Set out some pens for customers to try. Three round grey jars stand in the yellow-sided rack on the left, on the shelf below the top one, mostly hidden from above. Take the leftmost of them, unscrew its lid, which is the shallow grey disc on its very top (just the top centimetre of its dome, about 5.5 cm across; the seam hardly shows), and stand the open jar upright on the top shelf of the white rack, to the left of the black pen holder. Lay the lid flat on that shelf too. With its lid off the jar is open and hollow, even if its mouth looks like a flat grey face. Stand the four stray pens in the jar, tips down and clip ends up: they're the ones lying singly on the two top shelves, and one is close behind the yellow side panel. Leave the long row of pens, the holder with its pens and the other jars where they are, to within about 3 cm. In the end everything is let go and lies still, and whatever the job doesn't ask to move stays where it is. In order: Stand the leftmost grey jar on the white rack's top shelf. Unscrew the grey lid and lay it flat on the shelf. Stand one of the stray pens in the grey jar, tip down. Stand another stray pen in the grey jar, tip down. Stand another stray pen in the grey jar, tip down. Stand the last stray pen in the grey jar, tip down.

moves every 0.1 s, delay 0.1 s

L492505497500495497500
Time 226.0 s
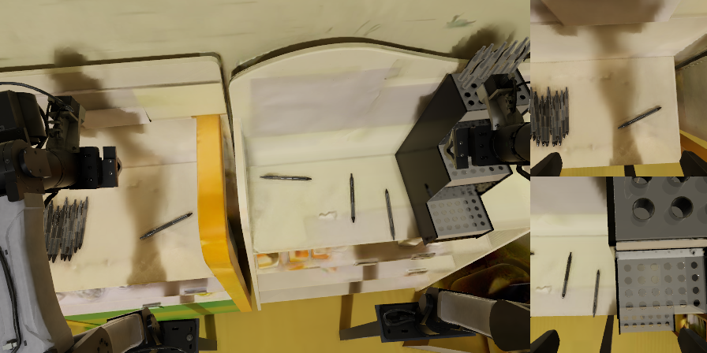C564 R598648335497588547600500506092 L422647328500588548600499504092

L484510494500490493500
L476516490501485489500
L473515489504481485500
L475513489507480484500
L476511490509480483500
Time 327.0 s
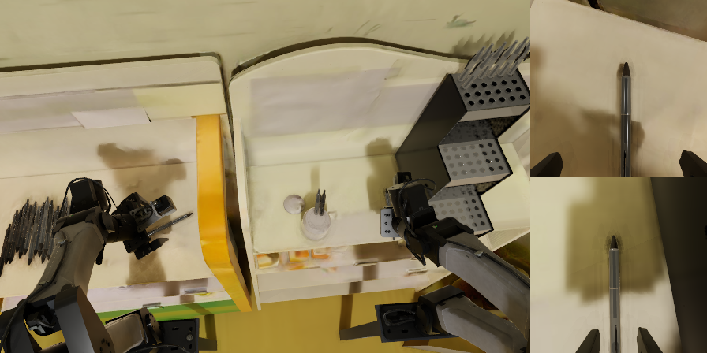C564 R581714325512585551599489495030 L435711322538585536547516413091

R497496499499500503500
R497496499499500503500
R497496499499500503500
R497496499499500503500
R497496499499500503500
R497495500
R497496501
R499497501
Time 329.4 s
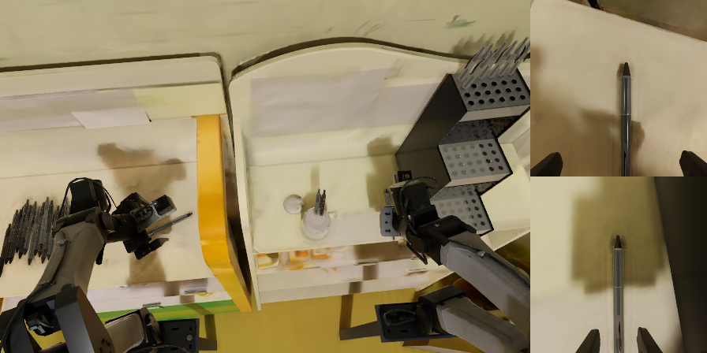C564 R581713325510586550600491496030 L435711322538585536547516413091

R502512500494501498500
R502512500493501498500
R501511501494501498500
R502511500494501498500
R502513499494501497500
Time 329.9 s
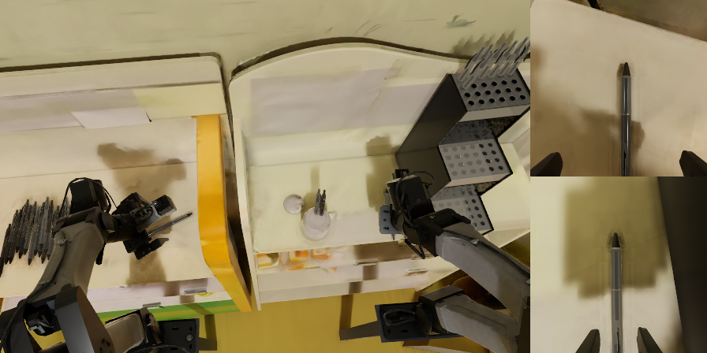C564 R581716326512589545599489495030 L435711322538585536547516413091

R502512499494501497500
R502512499494501497500
R502512499494501497500
R502512499494501497500
R503513498494501497500
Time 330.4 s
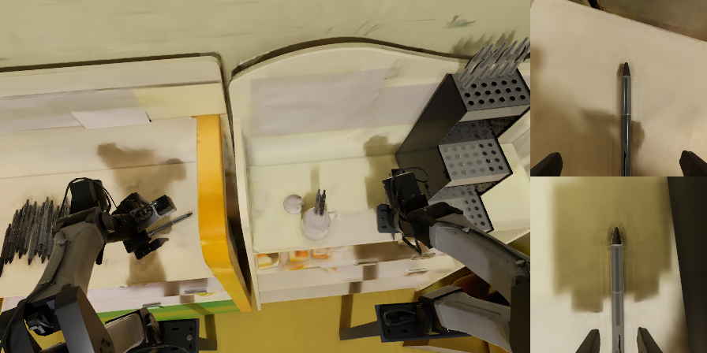C564 R581719326513591539599487496030 L435711322538585536547516413091

R503513498494500497500
R503512497494500497500
R503513498494500497500
R502513498494500497500
R502513497494500497500
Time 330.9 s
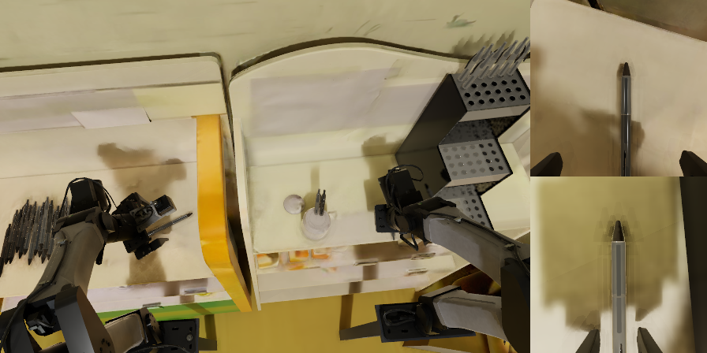C564 R581722326515593533599485496030 L435711322538585536547516413091

R502513497494500497500
R503515496493500496500
R500500500500500500500
R500500500
R501501498
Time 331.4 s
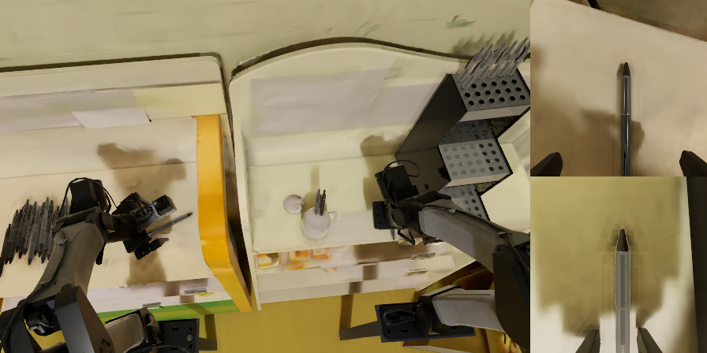C564 R581722328516593532599485496030 L435711322538585536547516413091

R501503497
R501503497
R501503497
R501504497499500499470
R501504497499500499470
R501505497499500499490
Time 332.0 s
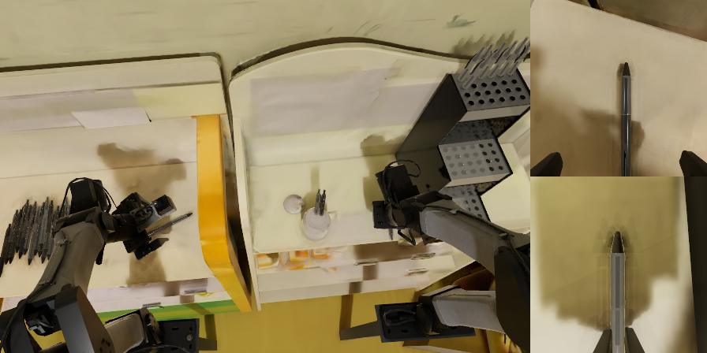C564 R581722328516593532599485496010 L435711322538585536547516413091

R501505497499500499492
R501497498502500501492
R501489498506500502492
R500478497511497502492
R500473494513495500492
R500483486507489494492
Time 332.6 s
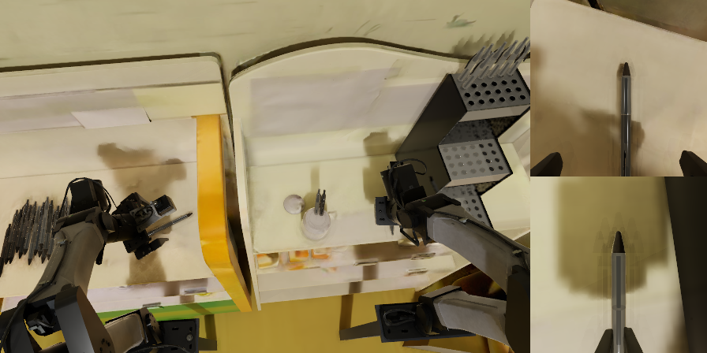C564 R580715331512589543599489495009 L435711322538585536547516413091

R501494482501484486492
R501502480497480480492
R504504479496479477492
R506501481497479476492
R506500483498479475492
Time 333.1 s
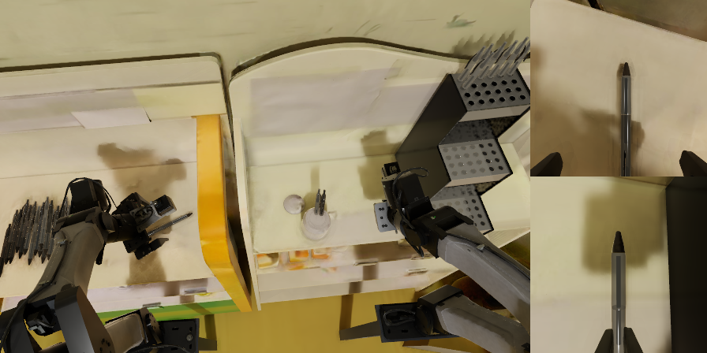C564 R577707328511584553597480513009 L435711322538585536547516413091

R506500483498478475492
R507500484498478474492
R508500484498479474492
R508501485498479474492
R508502485498479474492
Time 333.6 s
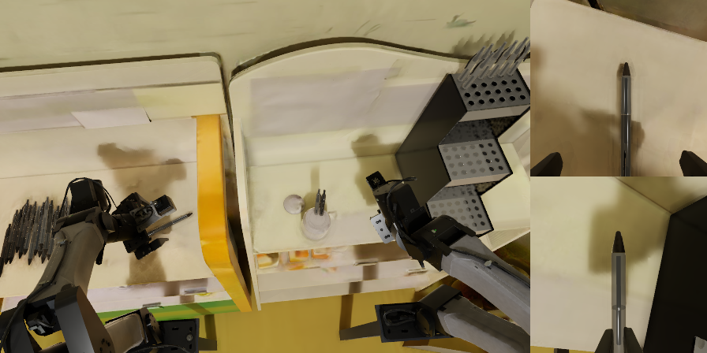C564 R574702325514580559582457539009 L435711322538585536547516413091

R508502486498479474492
R507502486498480473492
R507502487499480473492
R507502488499480473492
R508501489500480473492
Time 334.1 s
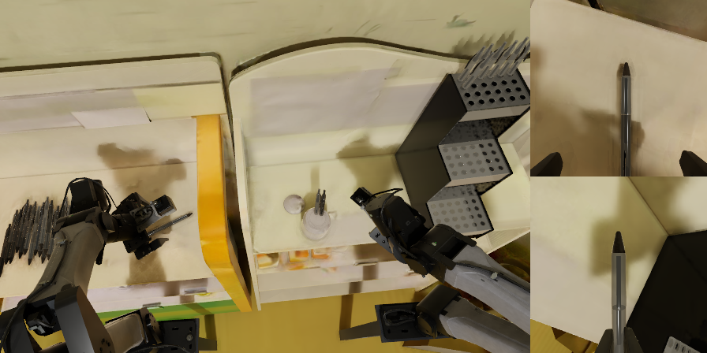C564 R572699321515576563560442555009 L435711322538585536547516413091

R507501490500480473492
R506501490500480473492
R505501491500480473492
R505500492500480472492
R503499493501480472492
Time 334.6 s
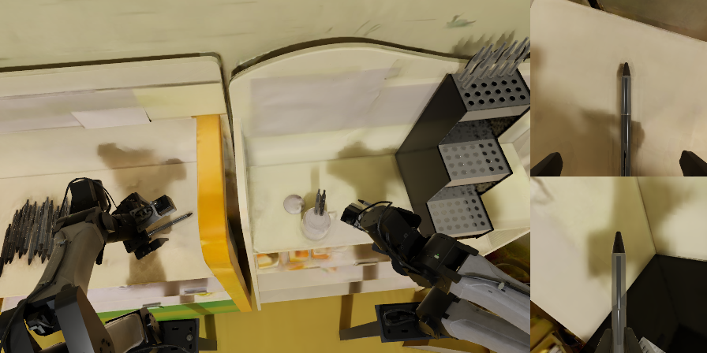C564 R570696319515571569529430566009 L435711322538585536547516413091

R502498494501480472492
R499495496502480473492
R498493497503480474492
R494490498504480475492
R492488499505480475492
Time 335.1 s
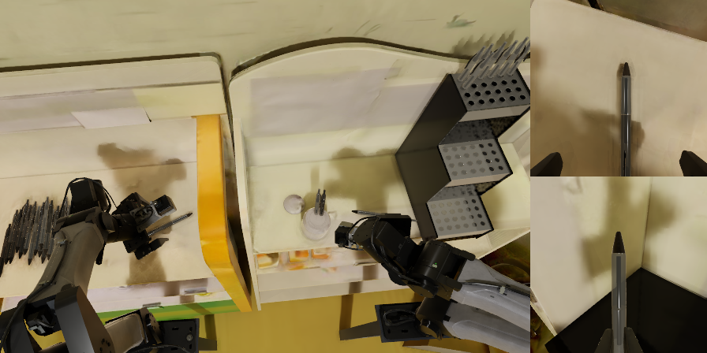C564 R567694317513567573493427568009 L435711322538585536547516413091

R489485500505481475492
R486483501506481476492
R483483501506481475492
R482486501506481475492
R481488500505481474492
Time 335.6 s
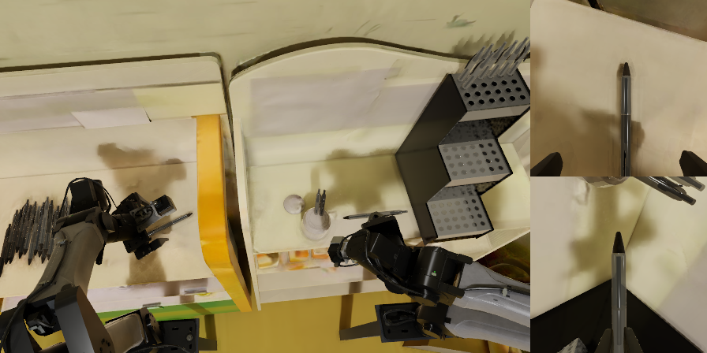C564 R559688315505560579457430556009 L435711322538585536547516413091

R479487500505481475492
R476487499505481476492
R475488498505481476492
R474491497505481475492
R474493496505481475492
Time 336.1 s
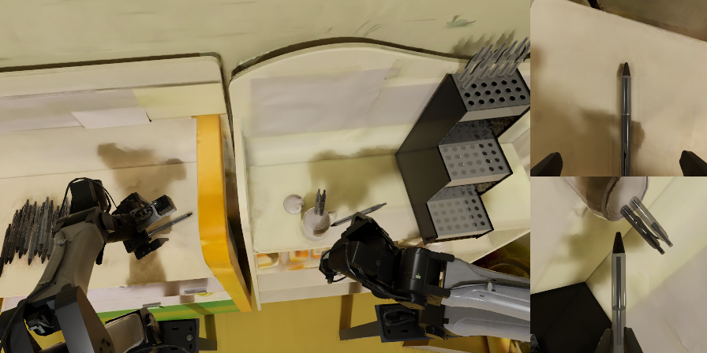C564 R549685314500558581431441542009 L435711322538585536547516413091

R483495498505487480492
R484497498505488482492
R485498499505489483492
R484499498505489483492
R488499499505492486492
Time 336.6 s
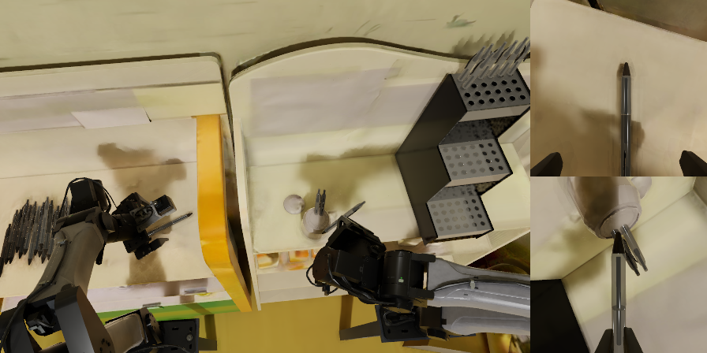C564 R541684312496558581415456527009 L435711322538585536547516413091

R490499499505493488492
R491499500505494489492
R491499499504493489492
R490500499504493489492
R490500499504493489492
